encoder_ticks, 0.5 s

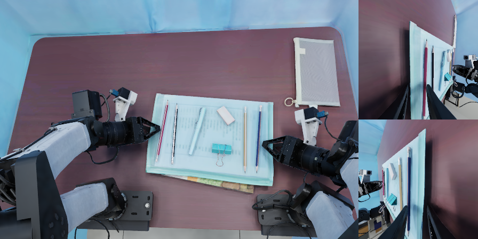R joints -31 61 12 -39 -49 -17, 155 -173 31, 41 64 -65, -6 -69 -72, 37. L joints 11 76 19 -22 48 3, 199 142 31, 27 -70 -66, -7 -70 71, 37. Camera -6 1 710, 33 9 -94, 3 -100 -9
1692,2746,2184,1599,1489,1855,37,2175,2913,2269,1795,2593,2085,37

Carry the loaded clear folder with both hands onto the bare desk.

1716,2726,2169,1641,1490,1915,37,2155,2912,2268,1824,2572,2045,36
